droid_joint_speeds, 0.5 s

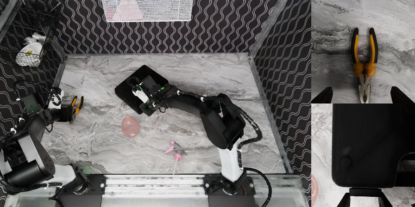R joints 44 116 85 -32 -3 -5, 343 39 59, 28 34 -90, 76 -65 -1, 35. L joints 30 81 41 -17 21 27, 318 419 79, 62 -5 -78, -6 -100 1, 75. Camera -102 -22 852, 51 2 -86, 0 -100 -2

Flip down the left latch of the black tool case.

[-0.03, -0.28, -0.77, 1.09, -0.06, 0.02, 0.75, 0.00, 0.00, 0.00, 0.00, 0.00, 0.00, 0.19]
